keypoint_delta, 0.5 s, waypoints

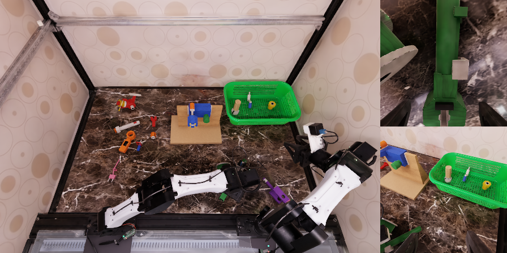R 380 650 341, -39 45 80, 90 2 43, 53. L 170 888 240, 14 97 19, 83 -1 -56, 77. Camera 912, 0 85 53, 100 0 0

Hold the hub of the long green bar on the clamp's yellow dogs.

R500500500496500498504500502 L500500500448501534552499464
